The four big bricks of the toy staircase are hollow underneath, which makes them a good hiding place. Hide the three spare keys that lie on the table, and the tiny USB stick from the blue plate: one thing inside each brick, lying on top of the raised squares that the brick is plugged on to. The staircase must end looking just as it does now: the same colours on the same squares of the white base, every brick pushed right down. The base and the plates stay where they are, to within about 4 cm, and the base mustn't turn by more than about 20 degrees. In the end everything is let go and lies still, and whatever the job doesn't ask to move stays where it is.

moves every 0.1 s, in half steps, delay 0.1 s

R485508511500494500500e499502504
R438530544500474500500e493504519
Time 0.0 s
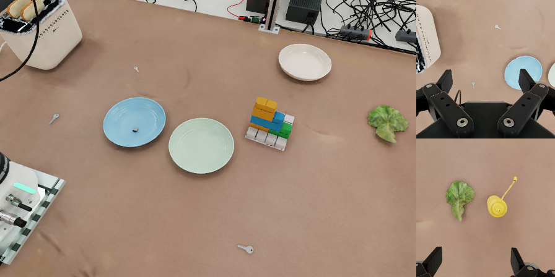C557 R672577362501600497593498464088e625508254 L418567445501600499592499460089e375507334

R366564586500446500500e485510540
R279604624501414502500e474516563
R315590600500430500500e477514553
R264612597501414502500e463520562
R218628582503396501500e445524565
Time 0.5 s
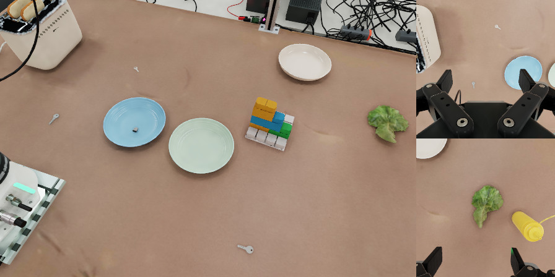C557 R643590377501600497600499498088e622510261 L418567445501600499592499460089e375507334

R281596556503416501500e455518545
R224616534503404503500e438524549
R195628503503392503500e422528545
R270596494503416503500e441520531
R244606465501414504500e429524528
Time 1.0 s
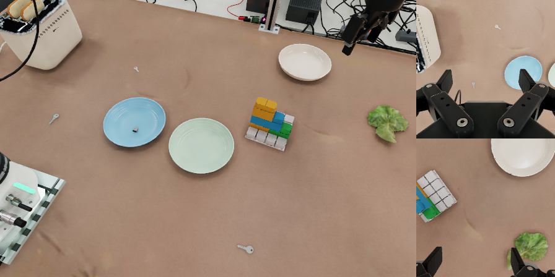C557 R591612385502600499582499557088e611515272 L418567445501600499592499460089e375507334

R257602446501414504500e427526521
R272596435501414504500e427524514
R324576440501434504500e442520508
R403544463501460504500e468510504
R468514491501480504500
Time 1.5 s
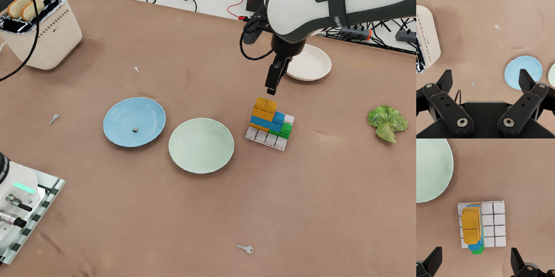C557 R547631374501600499545501589088e598520276 L418567445501600499592499460089e375507334

R504496505501492504500
R511490507
R506490505
R501490504
R500490500
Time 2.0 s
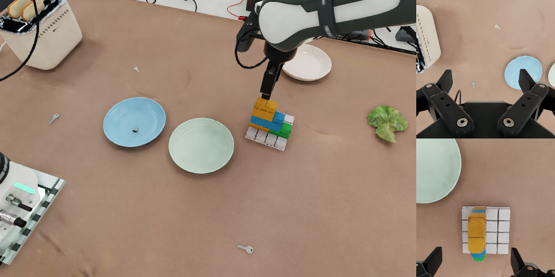C557 R545633374501600499541500591088e596520277 L418567445501600499592499460089e375507334

R499492498
R499494496
R501496496
R501500496
R503502495
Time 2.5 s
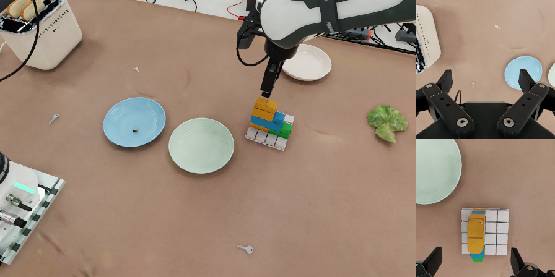C557 R545631375499600500540501592088e596520276 L418567445501600499592499460089e375507334

R503502495
R503502495
R501502496
hold
hold
hold
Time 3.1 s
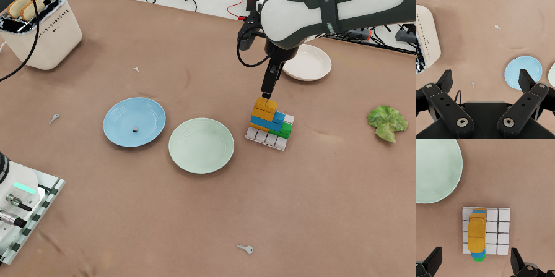C557 R545632374499600499540501592088e597520276 L418567445501600499592499460089e375507334

hold
R496524501502500499474
R492550502502502499474
R490572503500502500474
R489582504499502498491
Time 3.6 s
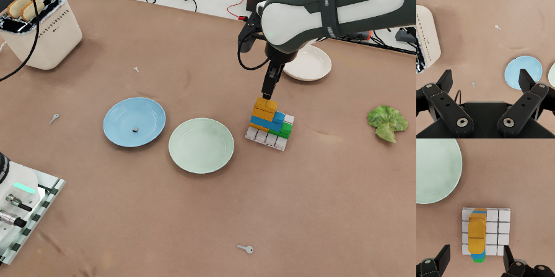C557 R545634374499600500540500592067e596520276 L418567445501600499592499460089e375507334

R485574507
R486566509
R486556509
R488548508
R487542506
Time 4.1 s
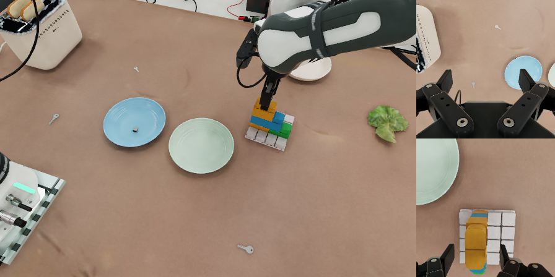C557 R545645373499600499540501592062e595523279 L418567445501600499592499460089e375507334

R489536505
R489534505
R489532505
R490534503
R490534503
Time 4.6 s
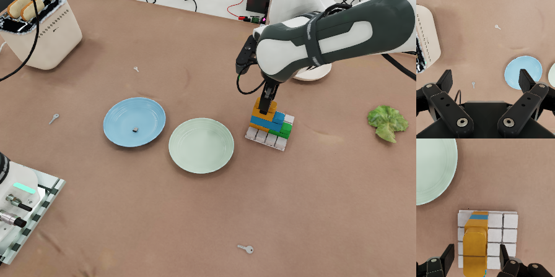C557 R545649373499600500540501592062e594524281 L418567445501600499592499460089e375507334

R491528505
R489524505
R490518507
R488516508
R488516508
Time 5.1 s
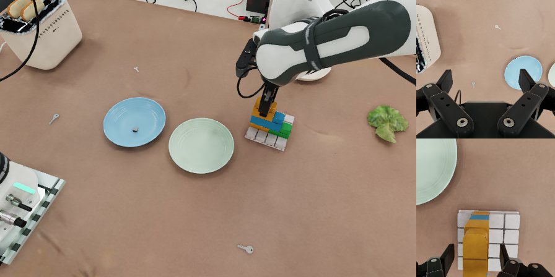C557 R545651372499600499540501592062e594524281 L418567445501600499592499460089e375507334

R488516508
R490514507
R490510509
R493504511
R497500509
R500498508
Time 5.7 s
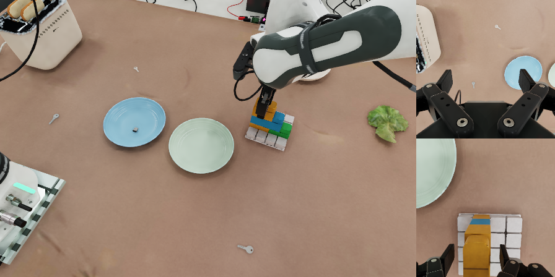C557 R544653373499600499541501591062e593526282 L418567445501600499592499460089e375507334

R503498503
R504498501
R506498498
R506498498
R505498496
R505498496
R505498496
R506498498
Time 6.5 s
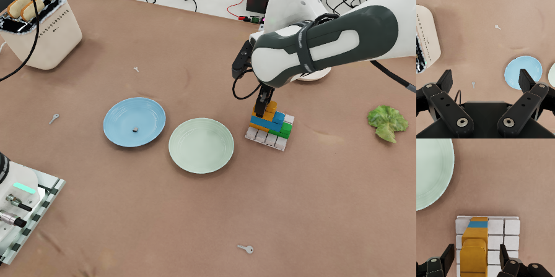C557 R543653373499600500541500591062e592526283 L418567445501600499592499460089e375507334

R504498499
R504498499
hold
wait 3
R500498500500500500460
R499498498500500500460
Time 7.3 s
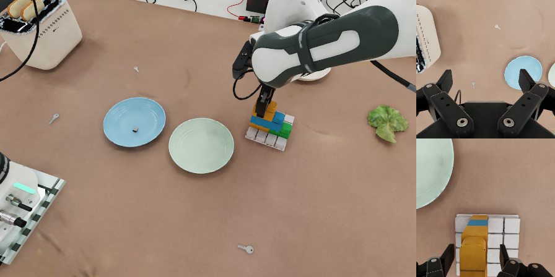C557 R544653373500600500541500591062e592526283 L418567445501600499592499460089e375507334

R499498498500500500460
R499498498500500500460
R499498498500500500468
R499498498500500500468
R499498498500500500468
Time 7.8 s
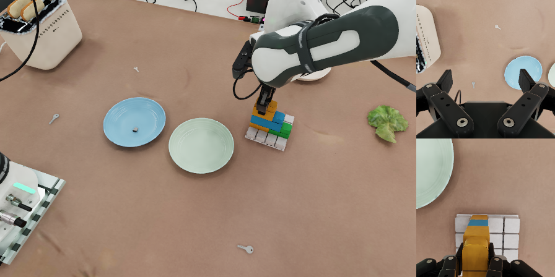C557 R544653373500600500541500591033e593526283 L418567445501600499592499460089e375507334

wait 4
R501486496
R502474493
R502462493
R503454495
R503448495
R503444495
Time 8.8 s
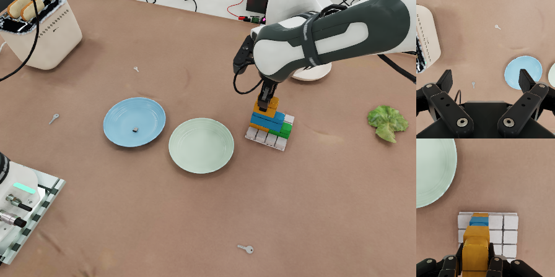C557 R544647373500600499541500591033e593524281 L418567445501600499592499460089e375507334

R492462467
R482482441
R477500426
R476516409
R476520403
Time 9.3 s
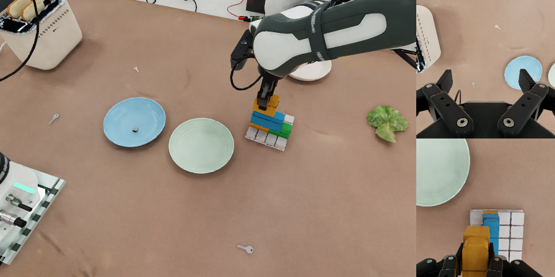C557 R542641367501600499541501591033e595520276 L418567445501600499592499460089e375507334

R476522403
R484516428506498505490
R488536441506498505490
R491556452506498505490
R492578454504498505490
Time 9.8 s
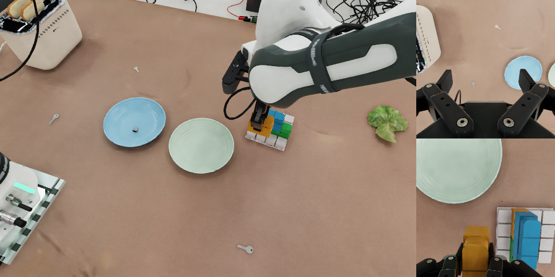C557 R537645352501600498540501591033e595517270 L418567445501600499592499460089e375507334

R491570463
R489580470
R485582479
R484584484
R486572490
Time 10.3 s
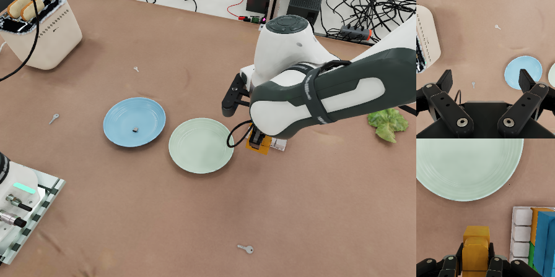C557 R537657345501600498540501592033e593518271 L418567445501600499592499460089e375507334

R488564495
R490556501
R490550503
R492546502
R493536504
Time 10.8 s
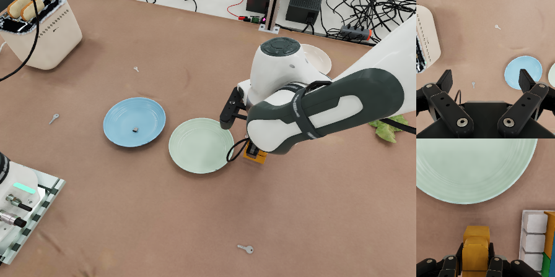C557 R536666344501600498540501592033e590522275 L418567445501600499592499460089e375507334

R493532504
R491532505
R491528505
R491532505
R491534505
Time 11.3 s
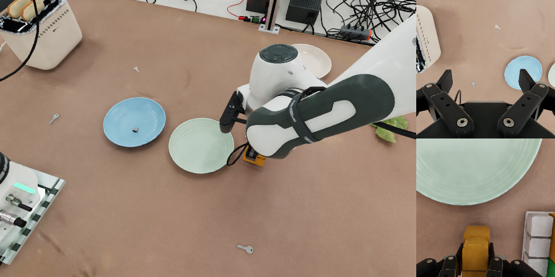C557 R536669343501600498540501592033e589523276 L418567445501600499592499460089e375507334

R492532507
R492528507
R492522507
R492518507
R492516507
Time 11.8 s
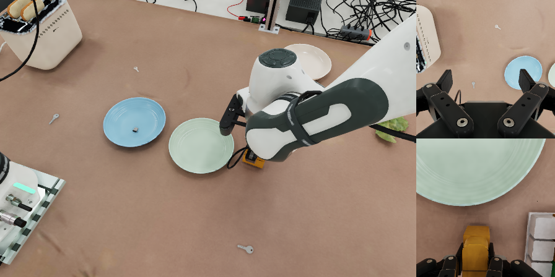C557 R536671343501600498540501592033e588524277 L418567445501600499592499460089e375507334

R494516506
R497512503
R498508501
hold
hold
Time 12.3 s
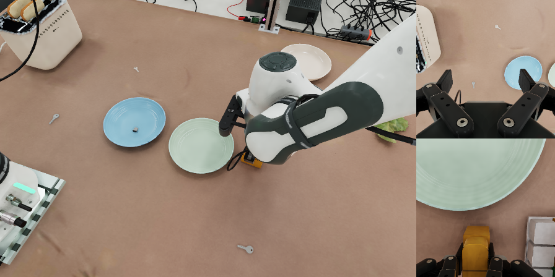C557 R535673344499600500540501592033e587525278 L418567445501600499592499460089e375507334

R500502500500500500526
R500502500500500500526
R500502500500500500526
R500502500500500500518
R500498500500500500505
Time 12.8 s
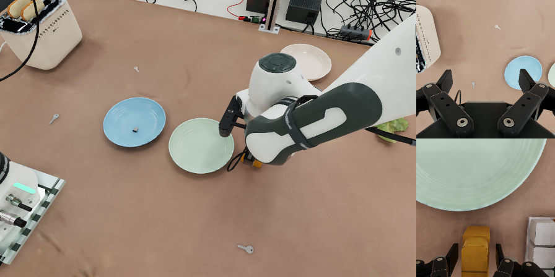C557 R535673344499600500540501592056e587525278 L418567445501600499592499460089e375507334

R500494500
R498494501
R501494502
R501494502
R501494502
R501494502
R502494499
R504472499
R503452497
R505414496
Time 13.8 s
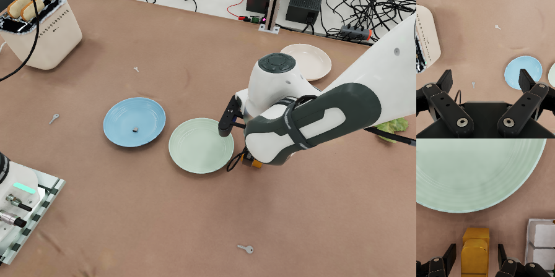C557 R535673345499600500540500592058e588525278 L418567445501600499592499460089e375507334

R510386491
R518372505
R527372519
R541410552
R551450583496500499500
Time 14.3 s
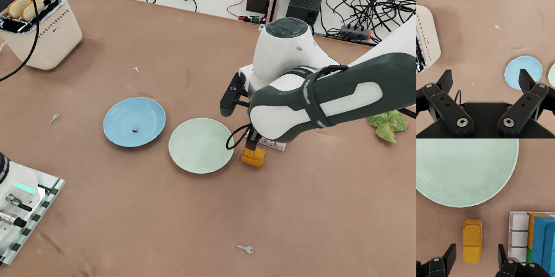C557 R536654348499600502541499591058e593518271 L418567445501600499592499460089e375507334

R557480602
R556496612494498500500
R542504600494496500500
R527506586494496500500
R508510552492496500500
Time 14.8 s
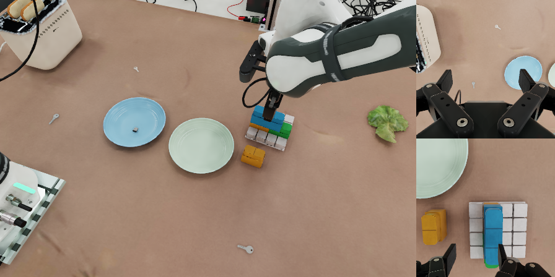C557 R548646366500600503543497590058e597519274 L418567445501600499592499460089e375507334

R496510526492496502500
R490512507492496502500
R489510499492494502500
R491510497492494502500
R491508497492496502500
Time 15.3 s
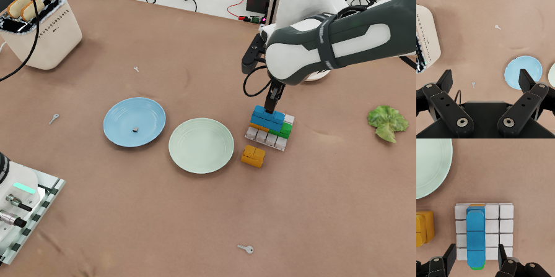C557 R549646372501600502542498591058e596521278 L418567445501600499592499460089e375507334

R489508497494496502500
R492508500
R496506499
hold
hold
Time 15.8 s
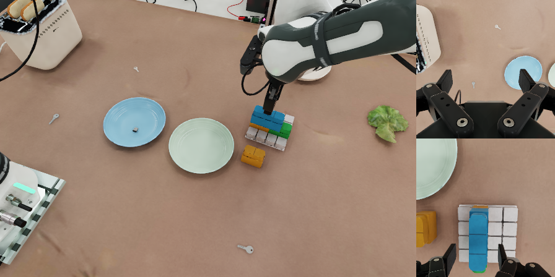C557 R548648371500600500540500591058e595522279 L418567445501600499592499460089e375507334

hold
R502496499
R502496499
R501496497
R501496497
R501498497
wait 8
R499514498
R500530500
R500548500
R499560503
R495560506
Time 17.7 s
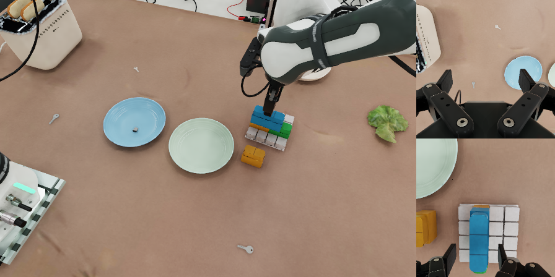C557 R548649371500600499540501591058e595523280 L418567445501600499592499460089e375507334

R495558510
R493550513503502503500
R493544513
R493540513
R495532512
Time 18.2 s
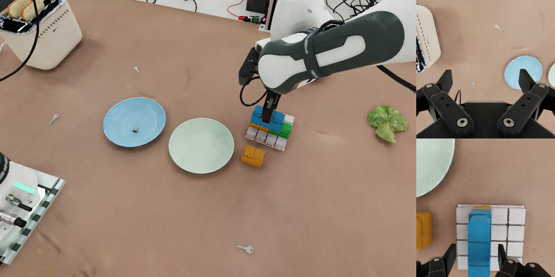C557 R548656370501600498541502591058e593525282 L418567445501600499592499460089e375507334

R497532509
R497532509
R498536507
R498532507
R498528507
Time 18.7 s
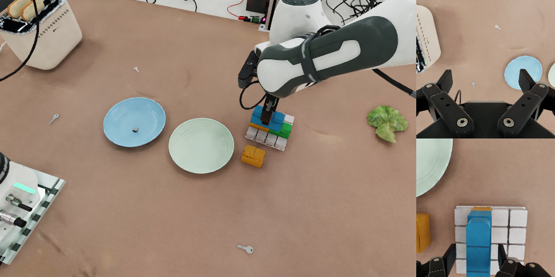C557 R548659370501600498541502591058e593526283 L418567445501600499592499460089e375507334

R497522509
R497520509
R497518509
R498518507
R499514504
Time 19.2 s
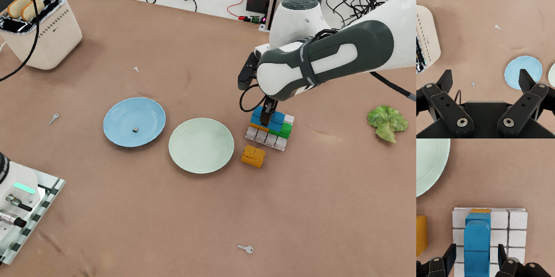C557 R548661371500600499541501591058e592527284 L418567445501600499592499460089e375507334

R501508502
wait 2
R500494500
R497494499
R497494499
R497496499
R497496499
R497496499
R497496499
R497496499
R499496498
R500496500
hold
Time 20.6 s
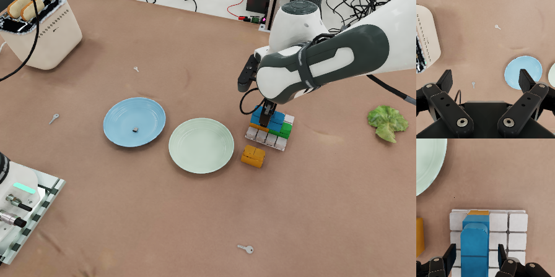C557 R548662371499600500541500591058e592528285 L418567445501600499592499460089e375507334

hold
hold
hold
hold
R501500497500500500460
R501500497500500500460
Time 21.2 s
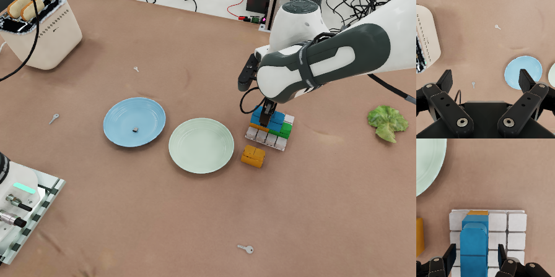C557 R548662372499600500541500591058e592528285 L418567445501600499592499460089e375507334

R501500497500500500460
R501500497500500500460
R501500497500500500468
R501500497500500500468
R501500497500500500468
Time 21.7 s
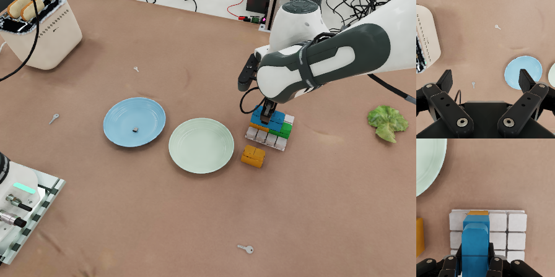C557 R548662372499600500541500591033e592528285 L418567445501600499592499460089e375507334

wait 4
R503488495
R504478492
R502466493
R502456493
R503450495
R503446495
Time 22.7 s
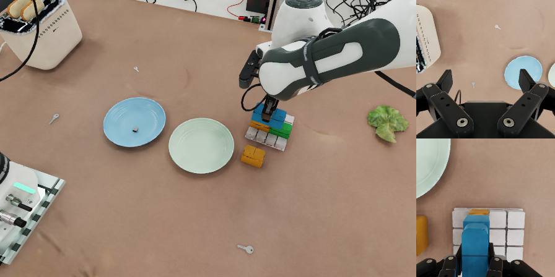C557 R548658371499600501541500591033e594525282 L418567445501600499592499460089e375507334

R510452472
R516460449
R524476423
R529486405
R532492400
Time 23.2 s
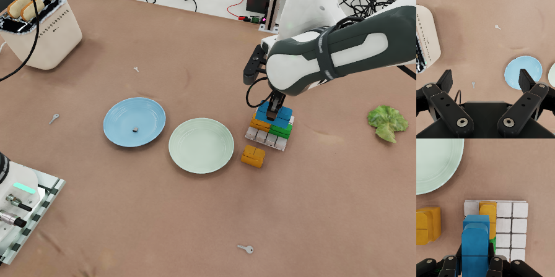C557 R550651365499600499541501591033e597520276 L418567445501600499592499460089e375507334

R522494428
R520494431
R520494429
R521494420
R514494439504500499490
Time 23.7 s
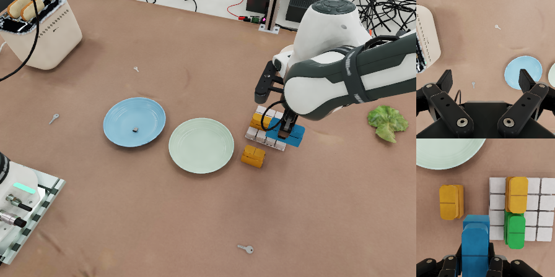C557 R555651349499600498541502591033e601514267 L418567445501600499592499460089e375507334

R513510441
R512526444
R513544441
R511560455
R506562471
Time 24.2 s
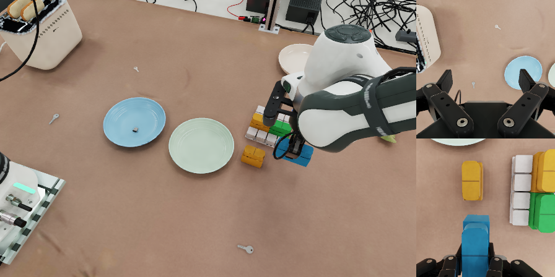C557 R559656336499600497541503591033e603511262 L418567445501600499592499460089e375507334

R498560488506498500490
R492550502
R489548512
R486546517
R487542519
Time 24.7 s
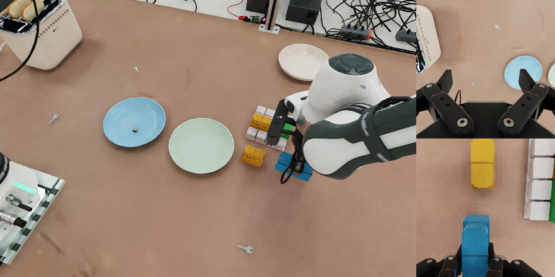C557 R561664331499600498541502591033e602512264 L418567445501600499592499460089e375507334

R487536519
R487534519
R485530519
R486526521
R486526521
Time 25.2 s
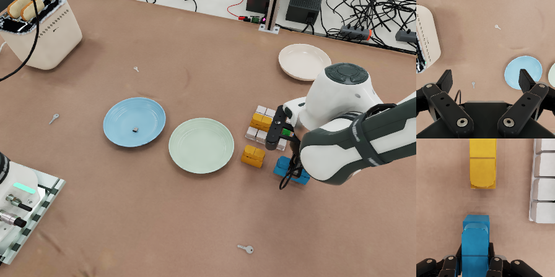C557 R561669331499600498541502591033e600514267 L418567445501600499592499460089e375507334

R486528521
R486526521
R486522521
R486518523
R486514523
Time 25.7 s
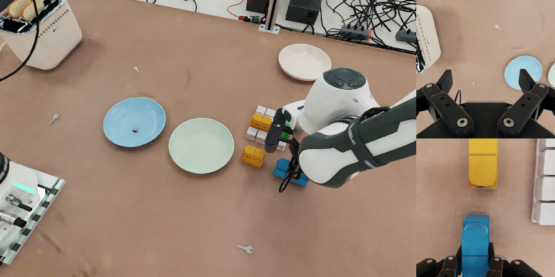C557 R562671330499600498541502591033e599515269 L418567445501600499592499460089e375507334

R484512524
R488510521
R491510518
R498506513
R502504508
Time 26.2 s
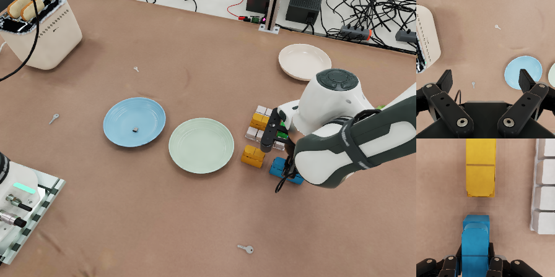C557 R559673333499600500540500592033e598516271 L418567445501600499592499460089e375507334

R505500503
R506500498
R503500497
R503500495
R503500495
R503500495
R503500495
R503500495
R503500495
R503500495
R503500495
R503500495
R503500495
R503500495
R503500495
R503500495
R503500495
R503500495498500501526
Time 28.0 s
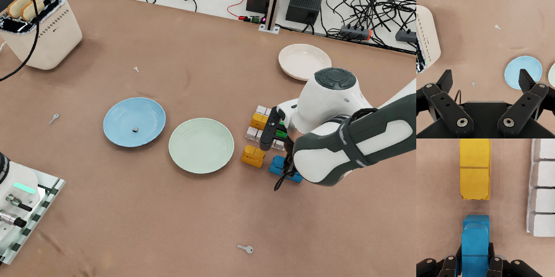C557 R559673334499600500540500592033e597517271 L418567445501600499592499460089e375507334

R503500495498500501526
R503500495498500501526
R501498497500500500518
R496494508500500500505
R493492513
